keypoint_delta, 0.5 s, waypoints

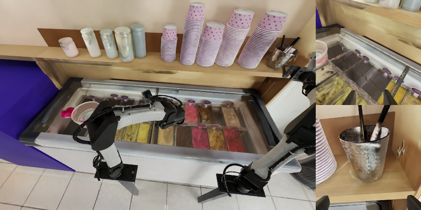R 721 410 604, 12 16 98, 99 8 -14, 94. L -65 518 457, -52 23 83, 83 -11 55, 33. Camera 783, 0 76 65, 100 0 0

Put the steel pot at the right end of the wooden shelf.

R501505501493505500502508499 L500500500504499502497500497
